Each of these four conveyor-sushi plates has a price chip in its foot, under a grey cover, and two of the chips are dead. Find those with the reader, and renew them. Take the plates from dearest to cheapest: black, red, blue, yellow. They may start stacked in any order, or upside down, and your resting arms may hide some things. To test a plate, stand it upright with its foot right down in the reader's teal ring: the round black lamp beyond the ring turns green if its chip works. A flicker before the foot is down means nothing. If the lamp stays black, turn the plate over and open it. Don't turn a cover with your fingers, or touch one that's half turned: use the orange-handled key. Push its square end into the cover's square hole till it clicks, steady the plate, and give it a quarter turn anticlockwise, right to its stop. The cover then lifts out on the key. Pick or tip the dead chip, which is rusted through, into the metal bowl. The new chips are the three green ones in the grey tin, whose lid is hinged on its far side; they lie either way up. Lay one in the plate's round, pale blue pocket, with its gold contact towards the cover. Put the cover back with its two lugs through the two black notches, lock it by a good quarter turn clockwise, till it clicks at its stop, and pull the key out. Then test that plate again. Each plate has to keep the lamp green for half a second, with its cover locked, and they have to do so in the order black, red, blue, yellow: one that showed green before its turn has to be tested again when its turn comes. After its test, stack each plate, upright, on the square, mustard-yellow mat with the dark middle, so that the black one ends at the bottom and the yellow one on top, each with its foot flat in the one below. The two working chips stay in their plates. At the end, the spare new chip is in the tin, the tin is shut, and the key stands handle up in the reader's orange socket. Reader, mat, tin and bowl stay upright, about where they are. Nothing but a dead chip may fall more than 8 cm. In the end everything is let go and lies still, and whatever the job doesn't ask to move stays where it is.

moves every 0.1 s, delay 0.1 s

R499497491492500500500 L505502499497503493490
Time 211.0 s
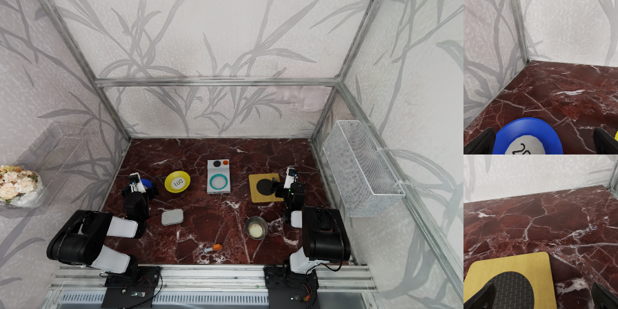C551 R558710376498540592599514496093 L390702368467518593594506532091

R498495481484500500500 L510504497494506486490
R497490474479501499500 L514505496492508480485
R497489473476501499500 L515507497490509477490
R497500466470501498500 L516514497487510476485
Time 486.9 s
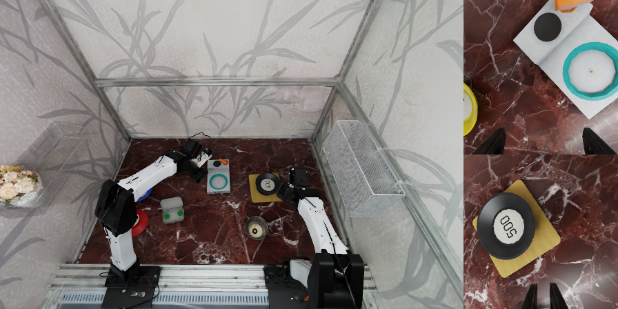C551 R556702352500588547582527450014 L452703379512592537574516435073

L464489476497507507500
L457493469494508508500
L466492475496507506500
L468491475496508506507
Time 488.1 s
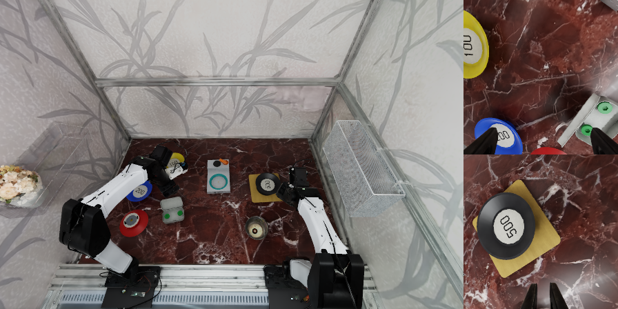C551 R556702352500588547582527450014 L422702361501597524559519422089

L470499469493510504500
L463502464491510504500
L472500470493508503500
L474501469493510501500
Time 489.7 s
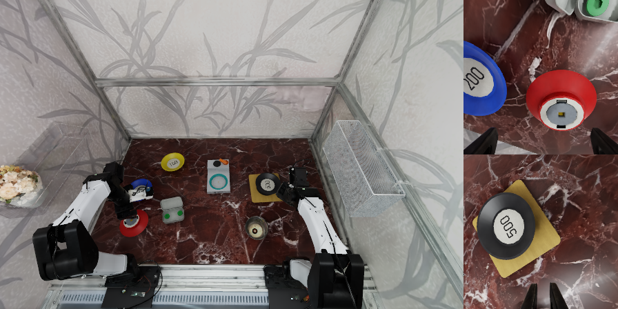C551 R556702352500588547582527450014 L385710337498600504538505408089

L494501478495508497500
L496500479495506497500
L498500480495505497500
L499500481495505497500
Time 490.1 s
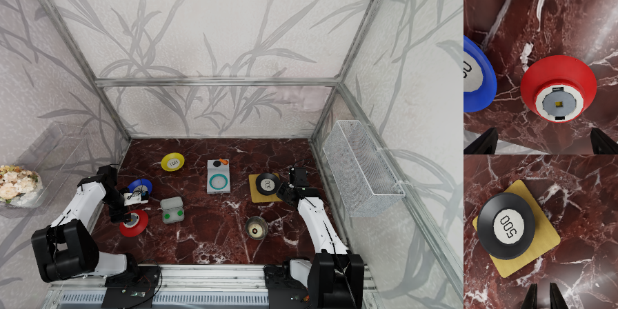C551 R556702352500588547582527450014 L382710335498600503535503406089

L499500481495504497500
L499501480495504497500
L500501481495503497500
L503500482495503497500
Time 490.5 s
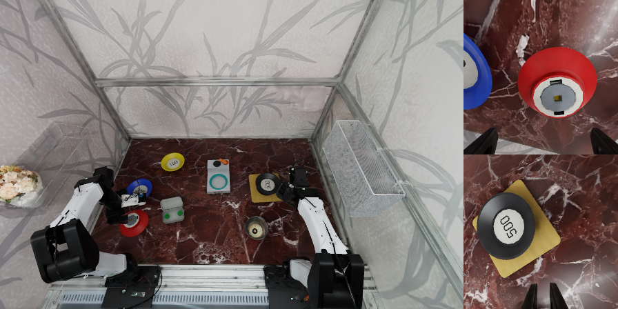C551 R556702352500588547582527450014 L379711333498600501532502405089

L505499485496502497500
L505498486496502497500
L505498486496501497500
L505498485496501497500
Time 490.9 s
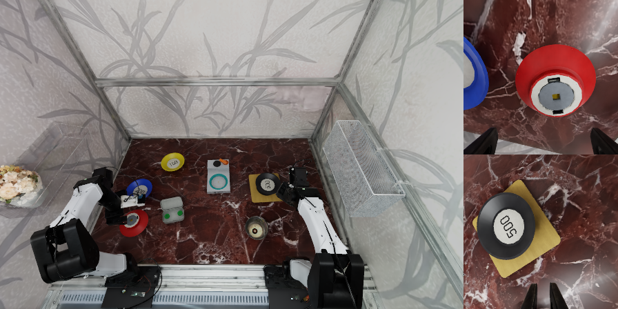C551 R556702352500588547582527450014 L379711333498600501531501405089

L505498487497501497500
L505498491498501498500
L504499496
L502501499
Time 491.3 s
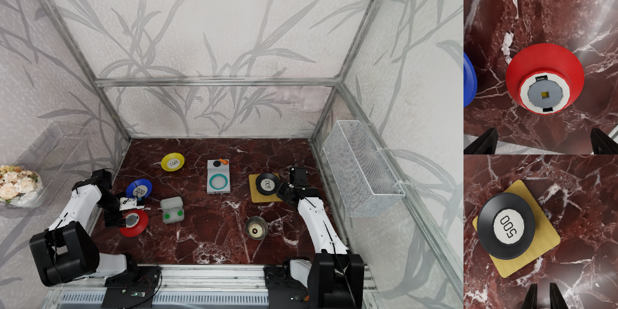C551 R556702352500588547582527450014 L380711329500600498530498405089

L501501500
hold
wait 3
L501511502
L503521503
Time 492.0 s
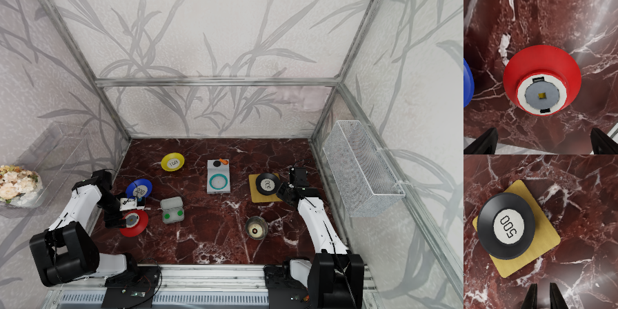C551 R556702352500588547582527450014 L381712328501600497530497405089

L503529504
L502531508
L500526511
L499520512503498501500
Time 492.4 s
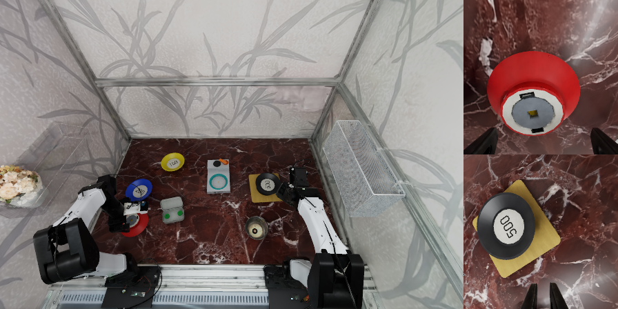C551 R556702352500588547582527450015 L382721327502600495529495405089

L498516512503498501500
L498515510503498501500
L499511507
L499507506
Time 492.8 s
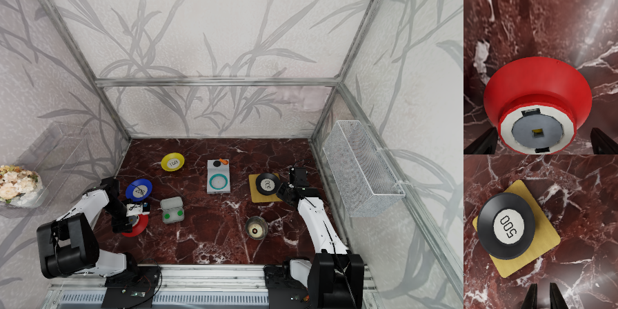C551 R556702352500588547582527450015 L382725328501600497530496405089

L499503507
L499503506
L500503504
L500503504
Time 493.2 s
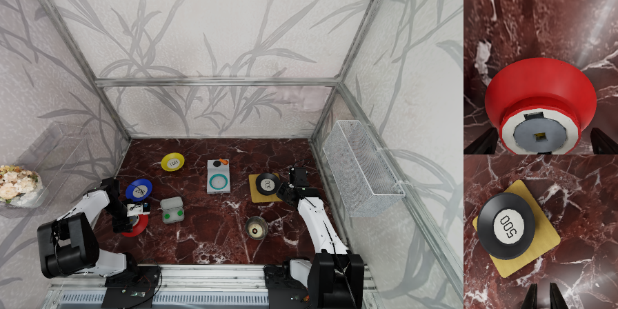C551 R556702352500588547582527450015 L382725329501600498531498405089

L500502503500499500495
L500501502500500500495
L500500502500500500492
L500500501500500500492
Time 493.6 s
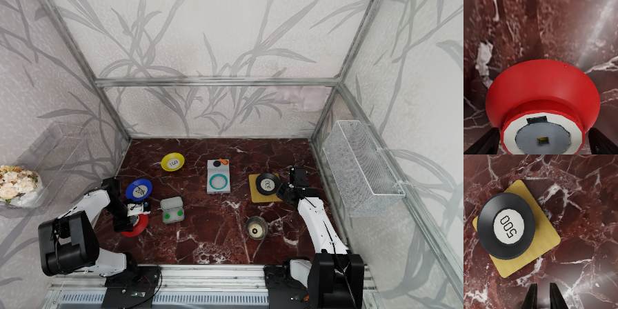C551 R556702352500588547582527450015 L382725330501600497531497405081

L500500501500500500492
L499499501500500500492
L500499501500500500492
L500499501500500500492
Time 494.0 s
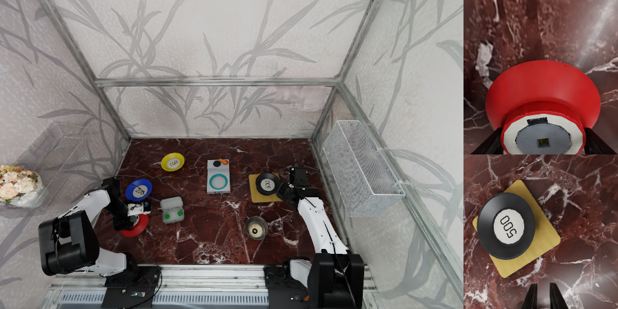C551 R556702352500588547582527450015 L382726330501600497531497405072

L500499501500500500492
L500499501500500500495
L500499501500500500495
L500499501500500500506
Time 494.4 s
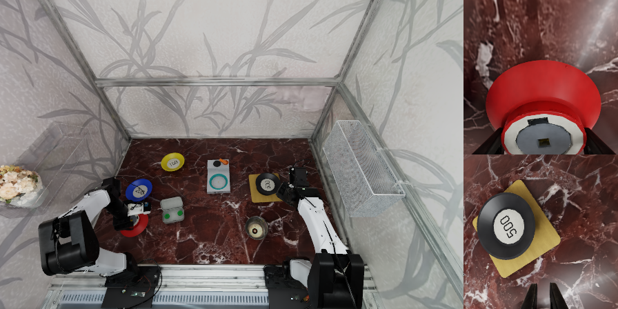C551 R556702352500588547582527450015 L382726330501600497531497405072

hold
L499494500
L500490500
L500485500
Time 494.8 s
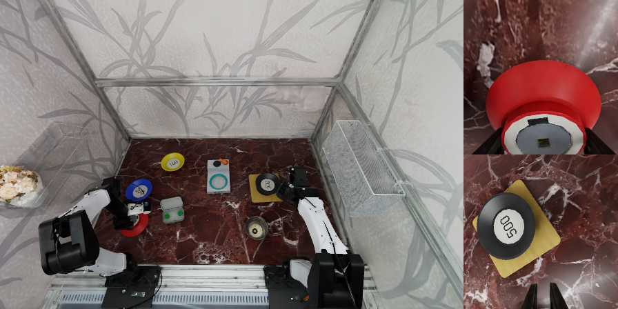C551 R556702352500588547582527450015 L382725330501600497531497405072

L500482499
L500478497
L501474497
L501479496
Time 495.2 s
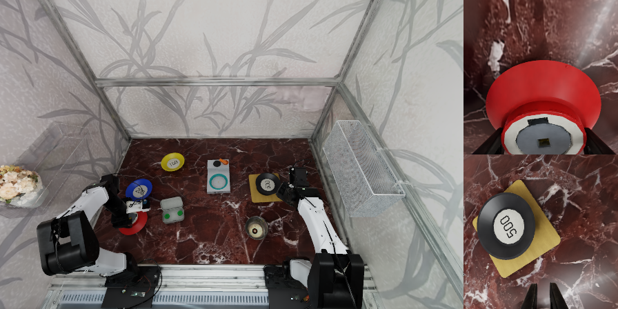C551 R556702352500588547582527450015 L381720331501600497531497405072

L501486496
L502493494
L501495495
L500495497
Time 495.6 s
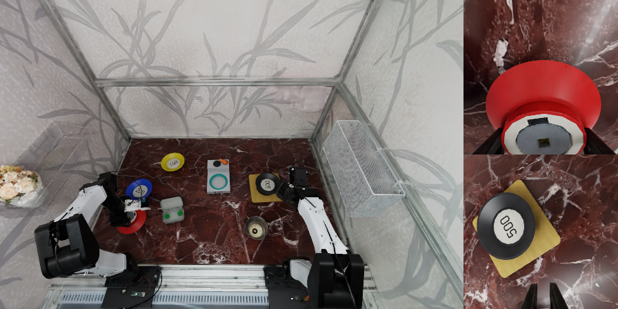C551 R556702352500588547582527450015 L382718330501600496531496405072

L500495498
L500495499
L500497499
hold
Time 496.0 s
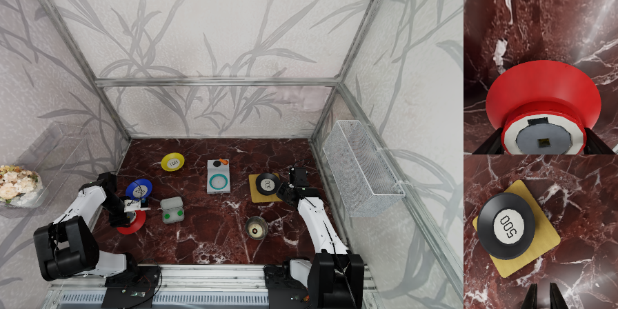C551 R556702352500588547582527450015 L382717330501600497531497405072

hold
hold
R494500501500493501500 L498487504504503501490
R487499501499485503500 L496475507507505501490
R483498502499480504500 L494462510510508502490
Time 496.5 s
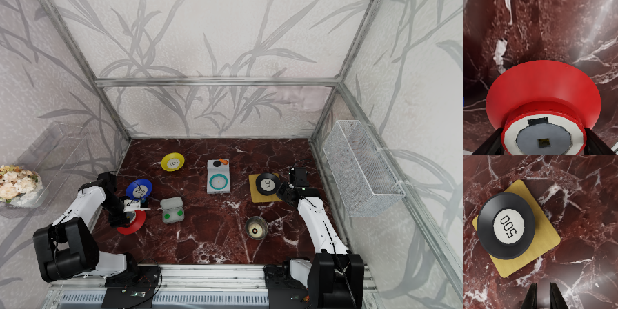C551 R555703352498588547584527453015 L382714331501600499530499404072

R483497502499479504500 L493457511511509502490
R484497500499479504500 L493457509510509502490
R487499498498485503500 L496473504505507500490
R487499497498485504500 L496473504505508500490
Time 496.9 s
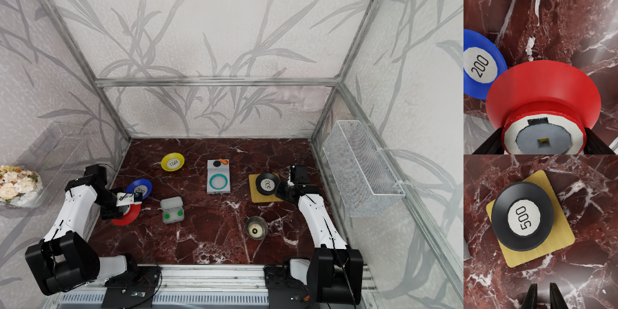C551 R551702353487588545590530468015 L379699335498599513522513403072

R487499497498484504500 L496471505506508500490
R486499498498482505500 L494461509509509501490
R489499498498485504500 L495469509509507501490
R487499497498484504500 L499468509510509501490
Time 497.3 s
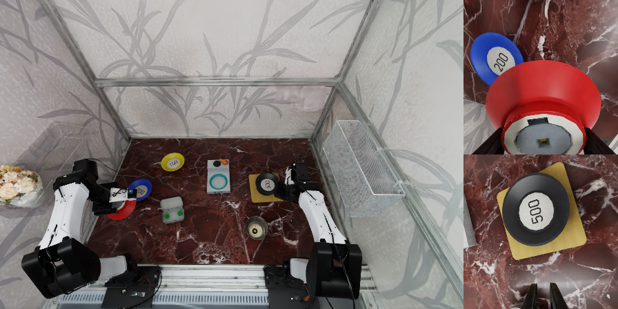C551 R547702354478588542593533481015 L378688338498598522514522403072

R486498496498483504500 L503468510510510501490
R485498496498482505500 L503463513512511502490
R485498496498480506500 L513465517515511501490
R484498496497478506500 L525471519516512499490
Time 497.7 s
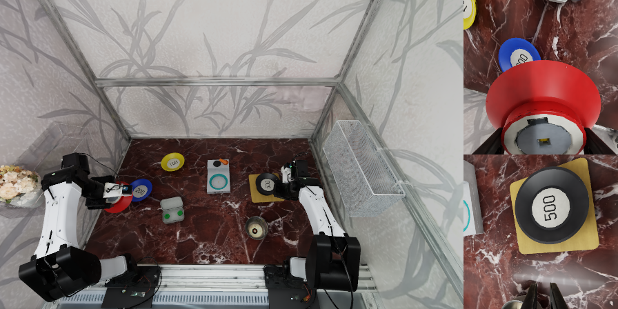C551 R544701355469588536593535495015 L380677340500595532505532406072

R485498495498480506500 L527480517513511498490
R482498495499481507500 L533486520513511497490
R481498493501482508500 L535490522514509497490
R479497495502482509500 L540493525516508497490
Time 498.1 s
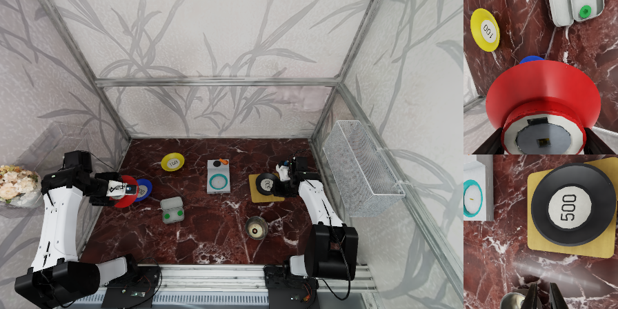C551 R540701355459586531591539511015 L392673343507591541492542409072

R483497495502486508500 L529497521513504497490
R483496496502486509500 L528498522513503497490
R482495496503485509500 L530498526514503496490
R480495497503483510500 L538498527515505496490
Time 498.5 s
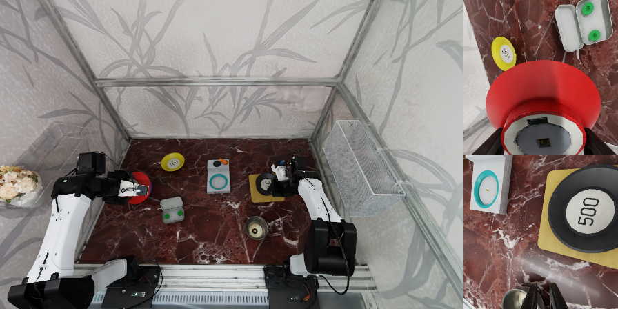C551 R536701355451583528587544523015 L404674346514587547486549414072

R483496496502486509500 L527496525514502497490
R482495496502486509500 L526494526515501497490
R481495495502485510500 L529494528516501498490
R480494496503484511500 L537494529517503497490
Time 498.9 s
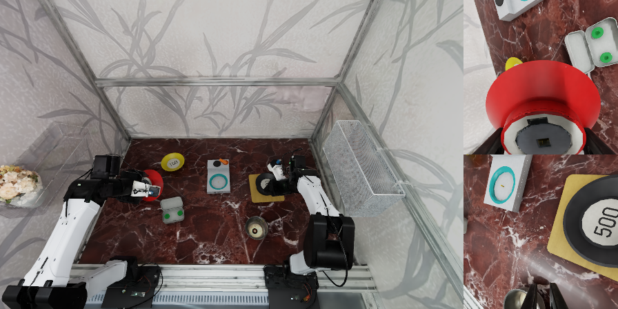C551 R533700356444579525582547533015 L414674348520583552482556419072

R484495495502487509500 L527493527515501497490
R482495494502486510500 L526491529516500497490
R481494494502485510500 L530489530517501496490
R478494495502483511500 L539490530519503496490
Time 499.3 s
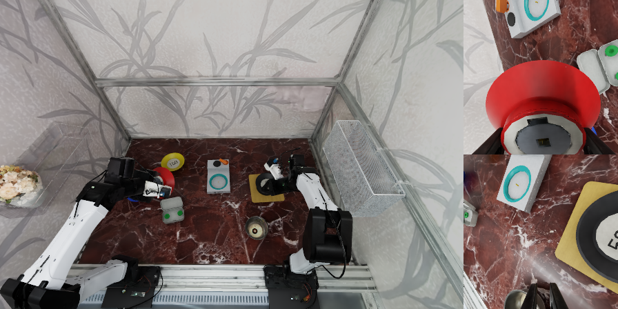C551 R530700357437575521575550543015 L425675351525578558478563425072

R481495493502486510500 L529491527516501496490
R479494492502486511500 L529491529516501496490
R479493492503485511500 L533491531517501495490
R477493493503484512500 L542492532518503494490
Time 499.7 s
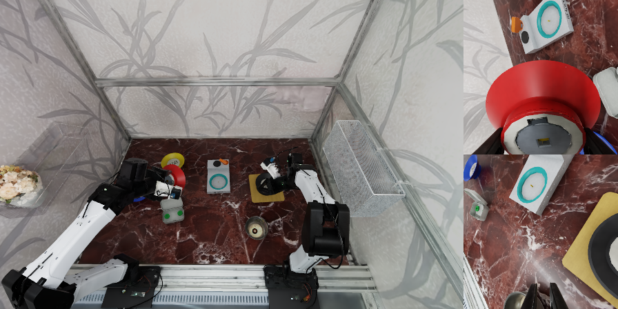C551 R526699358431570516566553554015 L435674355531571563474570433072

R480494493502487511500 L533492528516502495490
R481494492503488512500 L532493528517502494490
R481493492504489514500 L535494527519502493490
R479493493506488515500 L543499526520504492490
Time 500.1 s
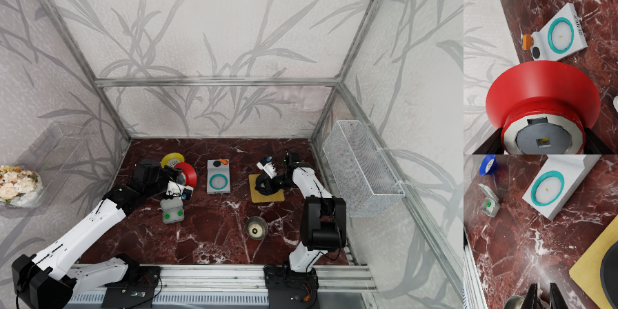C551 R523699358424564512556554563015 L446676358537565566471576442072

R482494493505490513500 L535496523517503493490
R482494493505490514500 L532497521518502490490
R481495493505490515500 L532499520519503488490
R479496493506488516500 L537507517520505487490
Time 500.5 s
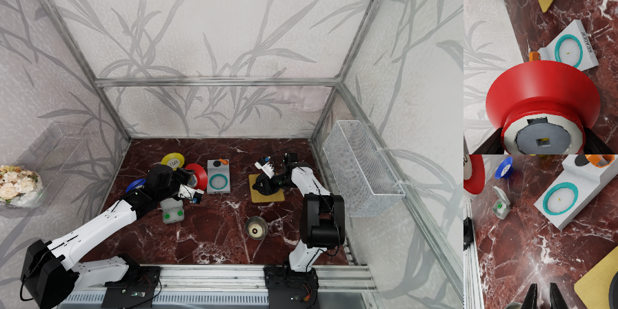C551 R519697359417555510545553572015 L457684360546557568470582451072

R482497492504490513500 L531502515517504488490
R482496492504490514500 L530499514518504487490
R482494492505490515500 L531496513520505485490
R480494493506489516500 L536504510520507485490
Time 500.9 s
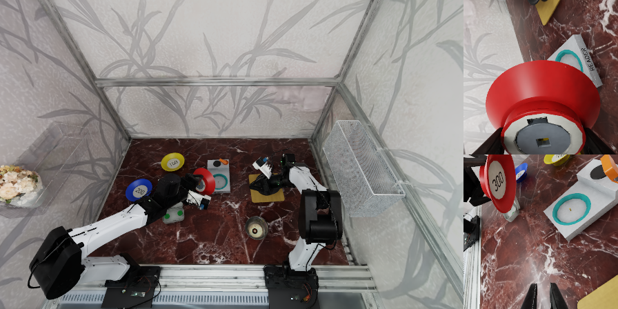C551 R515697359413548507535552578015 L464691360552550569472586458072

R483495493504491514500 L528501508517506487490
R484493494505491514500 L527496507518505486490
R484492495505492514500 L526488508519505485490
R484491495505492514500 L527491506519505485490
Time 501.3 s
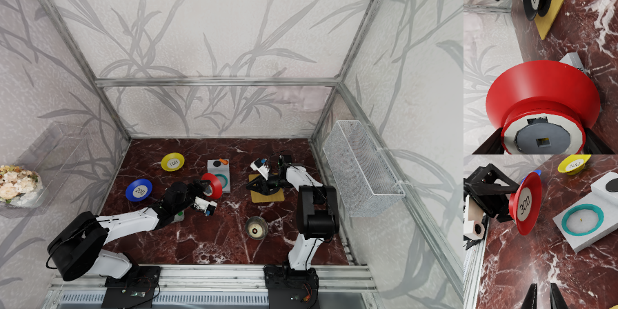C551 R512697358409540503525549583015 L472700360559543568473590466072

R485491495505492513500 L522493505516505487490
R487491496504493512500 L518488505516504487490
R490491496502495509500 L516483505515503487490
R493492495500497508500 L514483503514502488490
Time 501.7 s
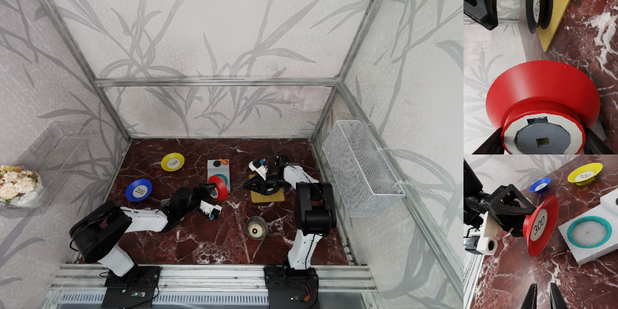C551 R509696359406534500517545588015 L477705360565535568477594473072

R494493494498498506500 L511485502512502490490
R495494494498498506500 L509487501511502491490
R495494494497498505500 L508488502510501491490
R495494494497498505500 L508490501510501492490
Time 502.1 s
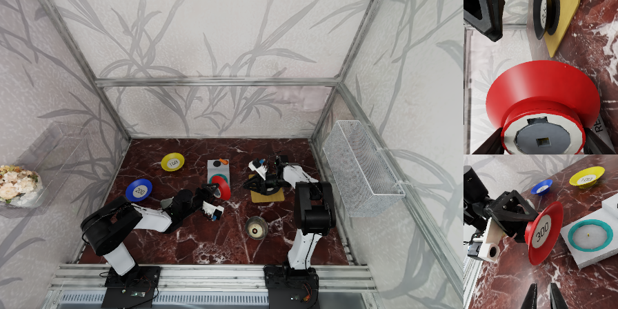C551 R509696359405533500515544588015 L480706360567531567479595477072

R496496495497498504500 L507491500509501492490
R497498496497499503500 L504488500509501493490
R499499497 L502486501508500493490
R500500498 L501485501507500493490
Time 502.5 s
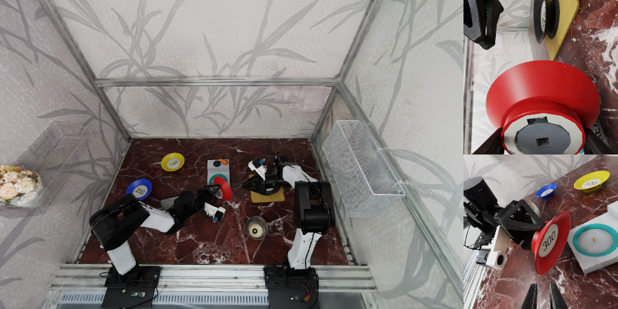C551 R508695358404529498512546588015 L481707360569529567480596479072

L501486501507500494490
L500488501506499494490
L500488501506499494490
L500488501506499495490
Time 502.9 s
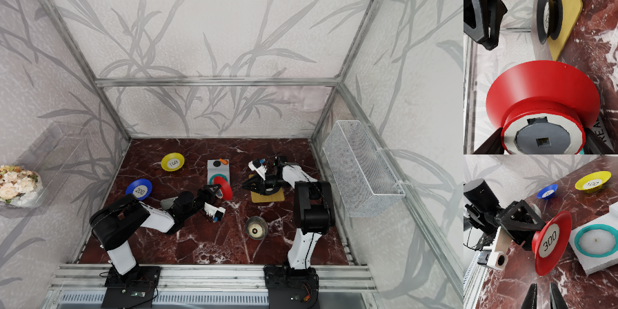C551 R508694358404529498512547587015 L481707360569527567481596480072

L500487502506499495490
L501486503505499495490
L501488503504499496490
L500492502503499498490
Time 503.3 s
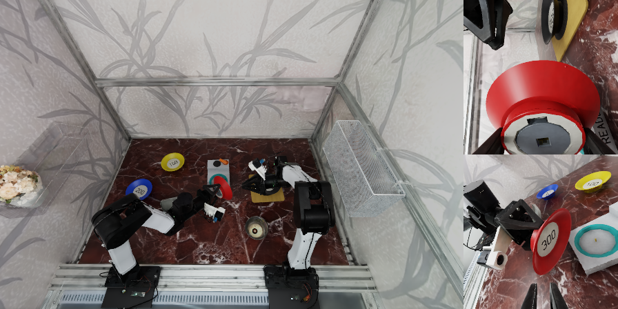C551 R508694358404529498512547587015 L482705360570522568484597484072

L500496501
hold
hold
hold
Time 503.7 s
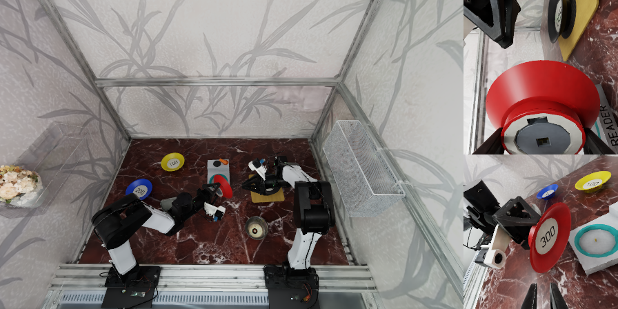C551 R508694358404529498512547587015 L482703360570520569486598485072

hold
R490501495
R480501491500499501500
R474499489
R474491494503499501500
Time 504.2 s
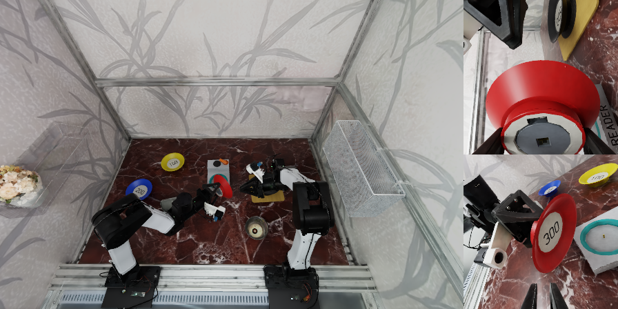C551 R503698353404528494510552585015 L482703360570520569486598486072

R484487503505501501500
R488489507505502501500
R489493507504502500500
R488494504504501500500
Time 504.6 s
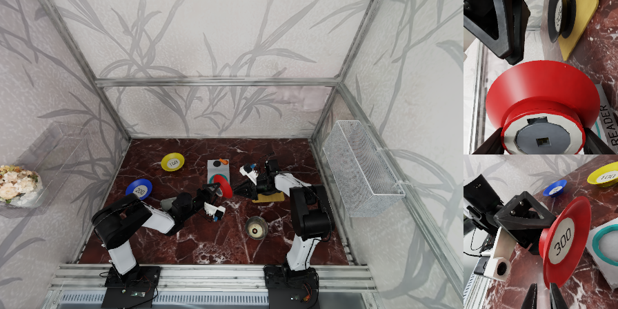C551 R497698352404527494509552585015 L482703360570520569486598486072

R488493505505501500500
R490493505505502500500
R491493506505502499500
R491493506505502499500
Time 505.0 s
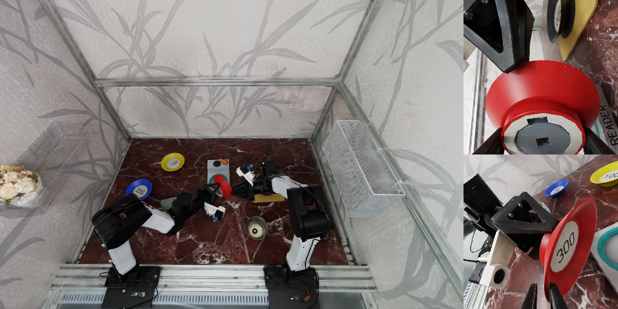C551 R494699352404527493509552585015 L482704360570521569485598485072

R490492506505502499500
R493493505505502499500
R496492505505502500500
R498491505505502500500
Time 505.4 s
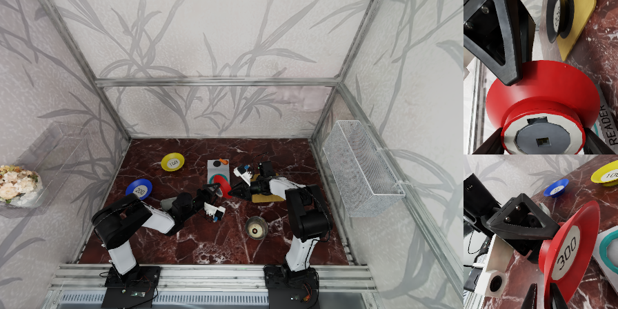C551 R492699352404527493509552585015 L482704360570521569485598485072

R499491505505502500500
R499491505505502500500
R500491504506502500500
R500492504505501500500
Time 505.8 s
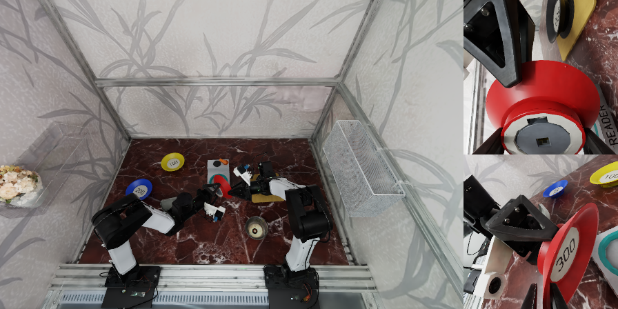C551 R492699353404527495510551586015 L482704360570521569485598485072

R500495503504501499485
R499499502501500499485
R499498500
R499498500
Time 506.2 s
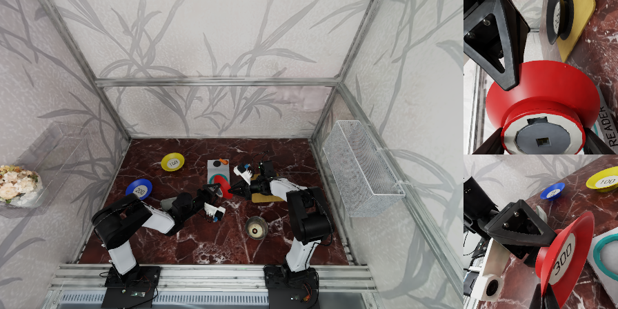C551 R492698354404528497511548587004 L482704360570521568485598485072

R499498500
R499498500
R499498500
hold
hold
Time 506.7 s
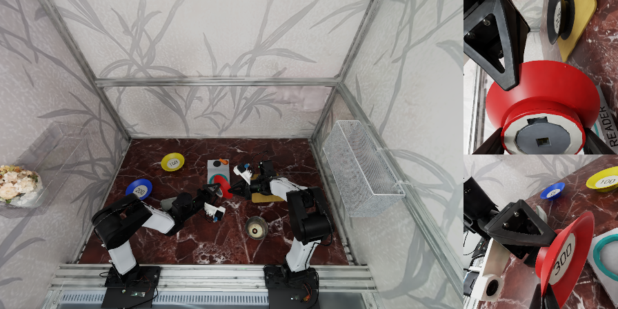C551 R492698354404529496511548587004 L482703360570521568486598485072

hold
hold
hold
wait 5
L500501500499500500514
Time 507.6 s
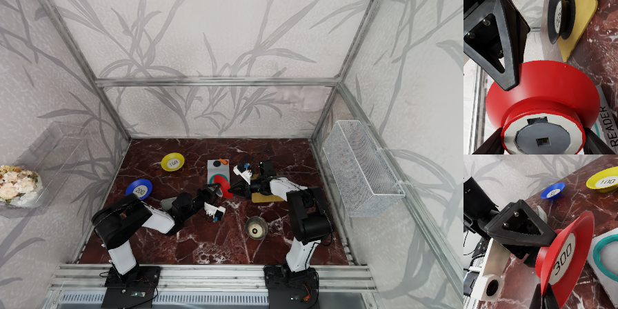C551 R492697354404529496511548587004 L482703360570520568486598485072

hold
R498498503507499497497 L500501500499500500515
R498497508514500493497 L501501499499501500506
R497497512521499489497
